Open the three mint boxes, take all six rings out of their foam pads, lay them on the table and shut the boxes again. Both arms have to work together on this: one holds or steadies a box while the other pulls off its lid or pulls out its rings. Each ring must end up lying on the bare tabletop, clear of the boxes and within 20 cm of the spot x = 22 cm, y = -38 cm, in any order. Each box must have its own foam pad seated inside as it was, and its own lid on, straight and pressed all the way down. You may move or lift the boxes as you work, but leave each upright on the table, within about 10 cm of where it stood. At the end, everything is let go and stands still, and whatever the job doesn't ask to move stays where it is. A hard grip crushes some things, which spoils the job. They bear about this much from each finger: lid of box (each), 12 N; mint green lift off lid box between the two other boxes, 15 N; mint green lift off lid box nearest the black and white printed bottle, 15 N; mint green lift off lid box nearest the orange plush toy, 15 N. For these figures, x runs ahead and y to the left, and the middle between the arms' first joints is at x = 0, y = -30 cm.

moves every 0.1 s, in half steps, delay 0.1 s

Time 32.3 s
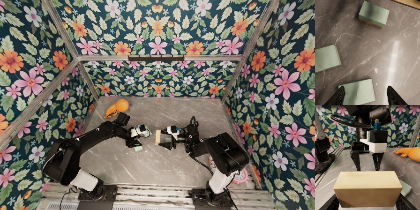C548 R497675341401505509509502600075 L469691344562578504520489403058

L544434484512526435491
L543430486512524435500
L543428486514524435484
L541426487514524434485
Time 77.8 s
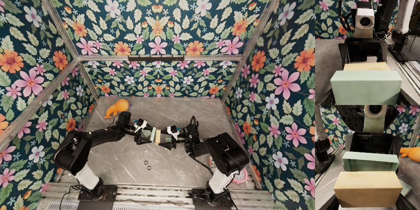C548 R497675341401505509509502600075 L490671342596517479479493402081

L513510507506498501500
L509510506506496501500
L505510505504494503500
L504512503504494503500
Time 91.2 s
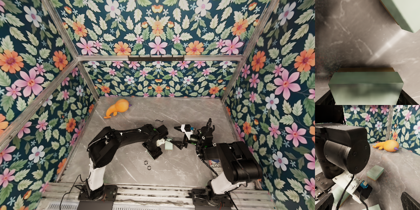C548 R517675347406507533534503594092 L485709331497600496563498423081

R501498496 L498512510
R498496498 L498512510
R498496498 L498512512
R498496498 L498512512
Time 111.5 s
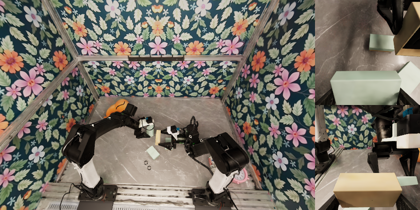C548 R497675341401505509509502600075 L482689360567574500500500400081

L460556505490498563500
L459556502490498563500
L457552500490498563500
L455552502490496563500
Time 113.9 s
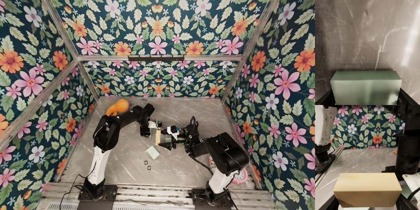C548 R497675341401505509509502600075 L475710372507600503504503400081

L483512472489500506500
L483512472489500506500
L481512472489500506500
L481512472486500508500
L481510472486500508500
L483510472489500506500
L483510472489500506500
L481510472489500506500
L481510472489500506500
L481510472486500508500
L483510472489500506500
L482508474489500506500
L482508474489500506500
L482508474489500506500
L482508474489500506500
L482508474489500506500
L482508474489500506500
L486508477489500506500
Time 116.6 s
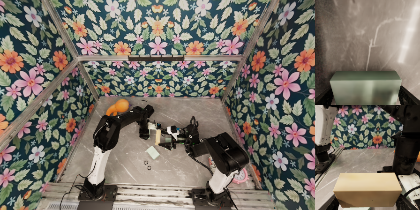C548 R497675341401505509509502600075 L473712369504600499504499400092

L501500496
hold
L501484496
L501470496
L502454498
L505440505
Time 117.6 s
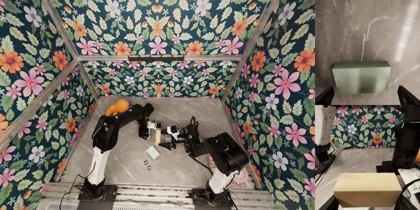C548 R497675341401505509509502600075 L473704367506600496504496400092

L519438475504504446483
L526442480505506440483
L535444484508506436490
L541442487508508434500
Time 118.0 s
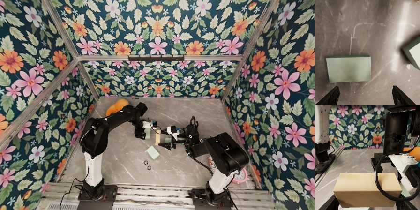C548 R497675341401505509509502600075 L472699360527596494504492400076

L543438488511508433485
L543434488511508431485
L541432487511508431491
L541430487513508431500
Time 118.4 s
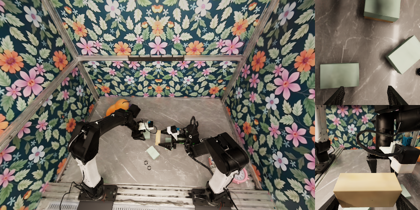C548 R497675341401505509509502600075 L474695355549587492502490401062

L541428487513508431484
L539426485513510431485
L537422485513508429492
L535422484513508429500
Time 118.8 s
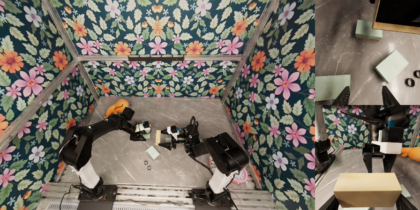C548 R497675341401505509509502600075 L477690350573568492498490401047

L532420484513506429484
L531416485513506429484
L529414485513506429477
L529412485513508429485
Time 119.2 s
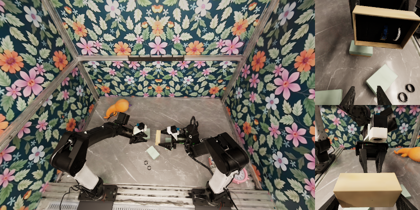C548 R497675341401505509509502600075 L479686345587548492497490401028

L530414489515508432492
L532414492517508432500
L535418496520508449500
L537428499519508463500
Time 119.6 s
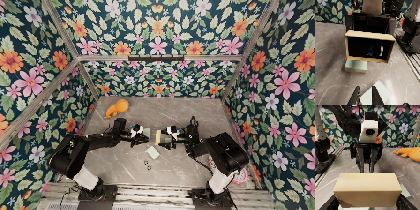C548 R497675341401505509509502600075 L483680342597521493495490401018

L535440496519506475500
L525452499515506483500
L520468502512504488500
L518480501510502492500
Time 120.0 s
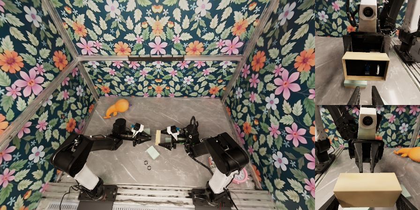C548 R497675341401505509509502600075 L487675341599513492492494400018

L522484500509502494500
L524484502509500494500
L521484508511498494500
L514484511511498494500
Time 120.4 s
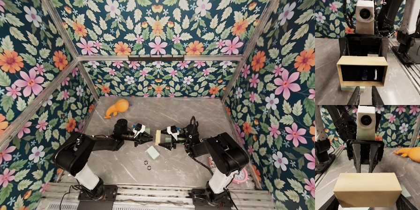C548 R497675341401505509509502600075 L489675339599513490490494401018

L510482512511496494500
L508482512511498494500
L508482512511498496500
L506484509511498496500
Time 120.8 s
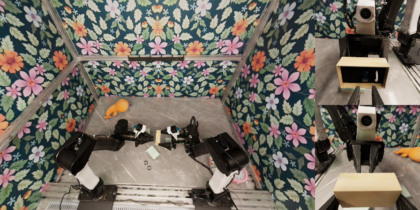C548 R497675341401505509509502600075 L490675340599512490491494401018

L506482509511498496500
L506482509511498496500
L506482509511498496500
L506482509511498496500
L506482509511498496500
L506482509511500496500
L507482507509500496500
L505484507509500496500
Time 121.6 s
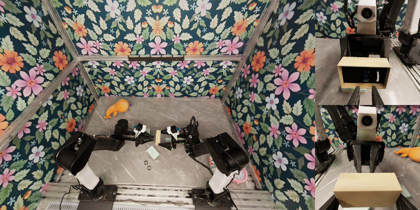C548 R497675341401505509509502600075 L490675340599513491492494401018

L505486505509500496500
L505486505509500496500
L503486505509500496500
L503486507507500495500
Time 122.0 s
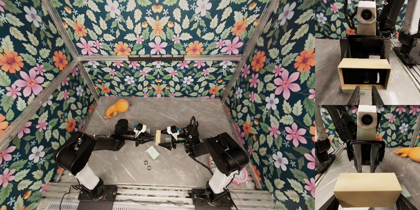C548 R497675341401505509509502600075 L490675340599512491491495400018

L503488507507500495500
L503488507507500495500
L503490505507500497500
L503490505
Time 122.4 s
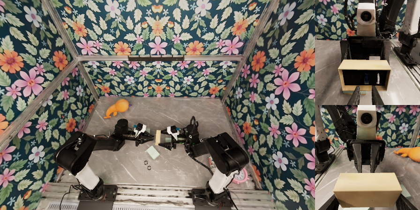C548 R497675341401505509509502600075 L490674340599512491491496400018

L503492505
L503492505
L503492505
L503492505
L506494503
L510496502
L512498502
L512500502
L511500504
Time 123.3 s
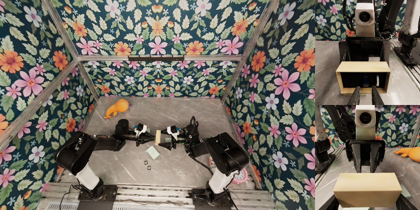C548 R497675341401505509509502600075 L491674340599512491491497400018

L513498505
L513496505
L513496505
L513496505
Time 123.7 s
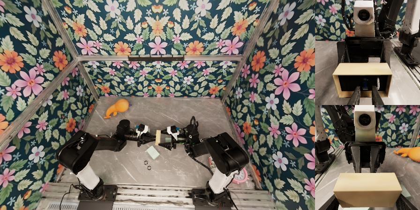C548 R497675341401505509509502600075 L493675340599512491491498400018

L513496505
L509496504
L505496505
L503496507
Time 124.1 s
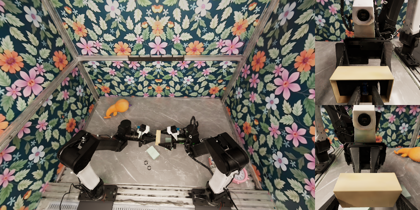C548 R497675341401505509509502600075 L495675340599512491491498400018

L501496504
L501496504
L501496504
L501496504
L501496504
L501496504
L501498504
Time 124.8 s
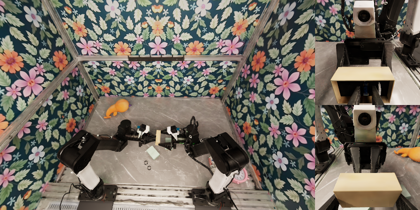C548 R497675341401505509509502600075 L495675340599512491491498400018

hold
hold
hold
hold
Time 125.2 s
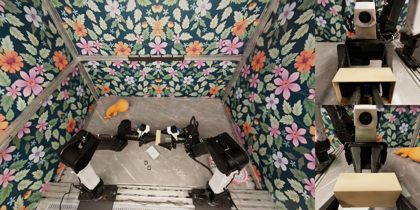C548 R497675341401505509509502600075 L495674340599511491491499400018

L500500500500500500495
L500500500500500500495
L500500500500500500493
L500500500500500500495
L500500500500500500495
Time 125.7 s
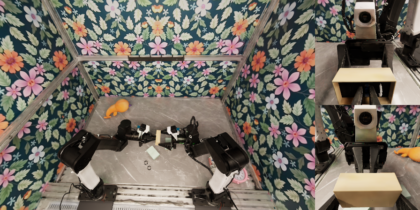C548 R497675341401505509510502600075 L495674340599511491491499400008

L500500500500500500495
L500500500500500500495
L500500500500500500495
L500500500500500500506
hold
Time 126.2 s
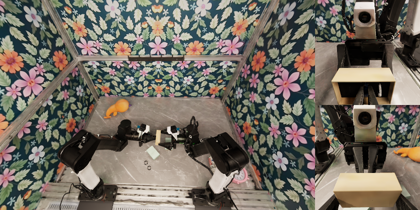C548 R497675341401505509510502600075 L495674340599511491491499400007

L486500501
L473498503
L463496501
L453496501
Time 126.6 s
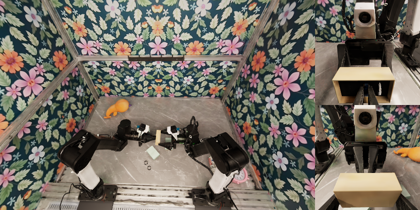C548 R497675341401505510510502600075 L494674341599511491491498400007

L450498493
L449502488
L460516466512504510500
L469530447525508521500
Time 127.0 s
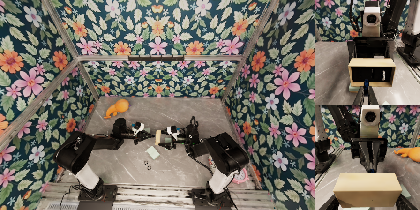C548 R497675341401505509509502600075 L487674343599512494494500400007

L478540435535510529500
L478556433537508533500
L481572429536506537500
L481578429535504539500
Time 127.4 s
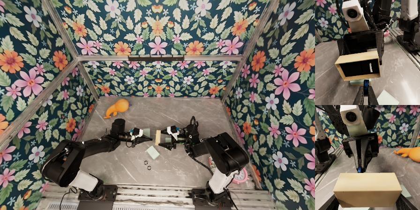C548 R497675341401505509509502600075 L485675337597522495491518402007

L482574434537502540500
L485568438540502538500
L488568443542502538500
L490568445542500538500
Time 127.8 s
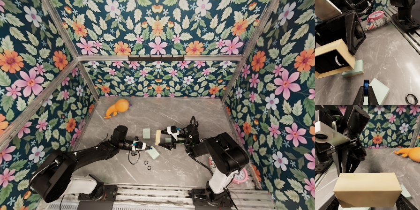C548 R497675341401505509509502600075 L484683327592539499484535408007

L493566448542500538500
L495564450544498539500
L500562455544496539500
L501562460544494539500
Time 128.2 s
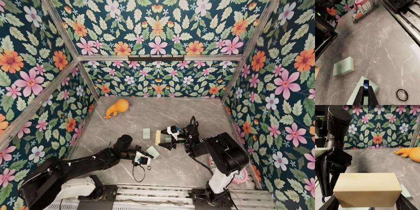C548 R497675341401505509509502600075 L487690317585553505474550418007

L500562465546492539500
L499558473546492535500
L492542490536490525500
L491542502530490522500
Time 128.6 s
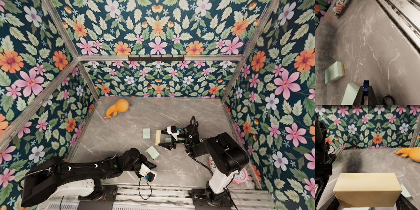C548 R497675341401505509509502600075 L490698308575565515461561431007

L495538505527490517500
L498534502524494515500
L500528502517496509500
L499522508512496502500
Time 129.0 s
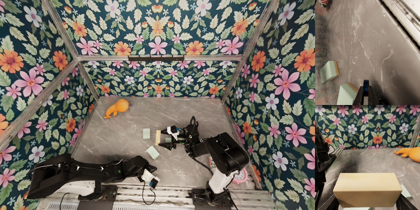C548 R497675341401505509509502600075 L491704307568569524457564437007

L499522506506498501500
L498516502
L498514500
L498516500
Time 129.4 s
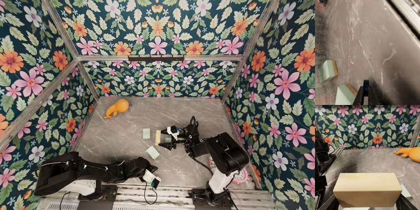C548 R497675341401505509509502600075 L492706308567569527458566438007

L496522499
L496524499
L494518497
L493512497
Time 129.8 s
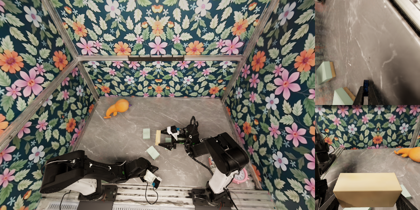C548 R497675341401505509509502600075 L492709308567569527458566438007

L491506496
L491506496
L489508496
L489510496
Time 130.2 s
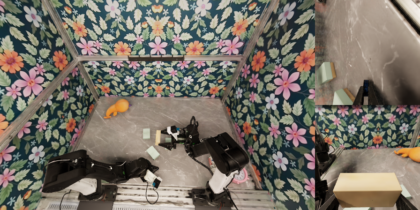C548 R497675341401505509509502600075 L493709309568568527459566438007

L489510496
L489510496
L487510495
L487510495
L487510495
L487510495
L487510495
L491508496
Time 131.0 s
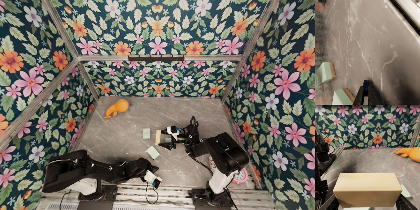C548 R497675341401505509509502600075 L492709308568568527458566438007

L494504497
L494504499
L494504499
L494504499
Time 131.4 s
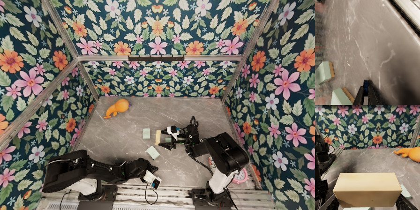C548 R497675341401505509509502600075 L492709308568568527458567438007

L494504497
L494502499
L494504499
L496502499
L494504497
L494504499
L496502499
L496502499
L494504499500500502514
L494504499500500502513
L496502499500500502509
L498500500
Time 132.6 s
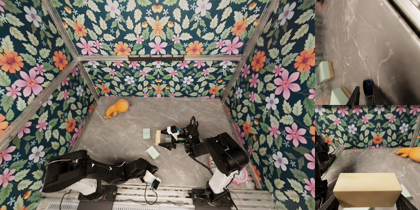C548 R497675341401505509509502600075 L492710308568568527458566438019

hold
hold
L491488496
L481476492
L473466491
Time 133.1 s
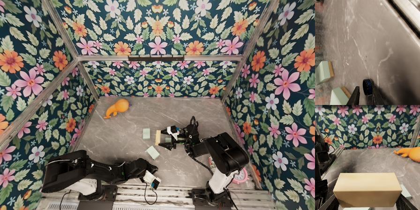C548 R497675341401505509509502600075 L491708308568568528458567439019

L470468488
L467472502506508501500
L468472518511516496500
L471466535519524487500
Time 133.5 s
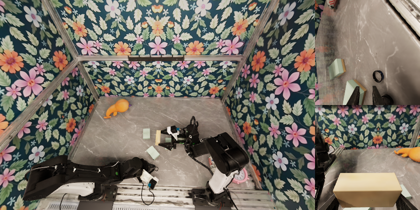C548 R497675341401505509509502600075 L488700309572563530461572442019

L482456539522534480500
L495446536526542472500
L506434532531548467500
L511426528533552463500
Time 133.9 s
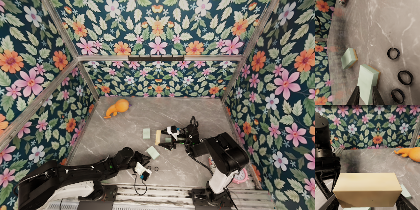C548 R497675341401505509509502600075 L483695320579553530464581453019

L513424527533554463500
L513422527534556462500
L515410529536556460500
L515400531541556457500
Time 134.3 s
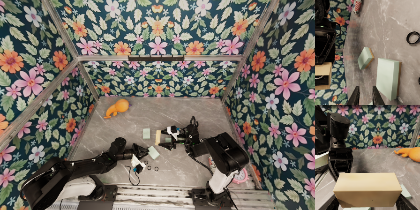C548 R497675341401505509509502600075 L481688329590538521469590469019

L513402531541554457500
L516414523538552460500
L519424518536550462500
L528442503528538473500
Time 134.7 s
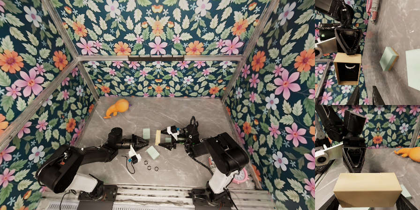C548 R497675341401505509509502600075 L483677337598519507482598489019

L529458495520526481500
L528468491512516490500
L520480492505512493500
L519488495499508496500
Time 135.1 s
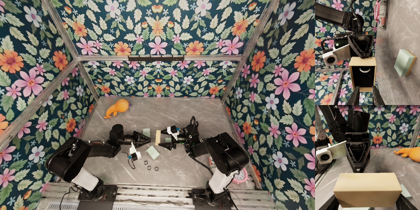C548 R497675341401505509509502600075 L487673337599511500489599501019

L519496497496506497500
L523496496496506499500
L522496500
L522496504
